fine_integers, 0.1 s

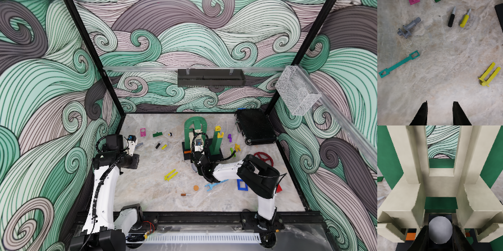R 369 7 92, 93 13 -33, 15 -99 1, 29. L 235 324 189, 46 -6 -89, -14 -99 0, 31. Camera -126 57 887, 64 0 -76, 0 -100 0
36916,701,9154,-24939,-1954,-17736,2930,23497,32445,18910,30146,-2184,7402,3080

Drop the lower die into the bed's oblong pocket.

37419,965,9326,-24843,-1863,-17528,0,23503,32443,18925,30145,-2187,7409,3178
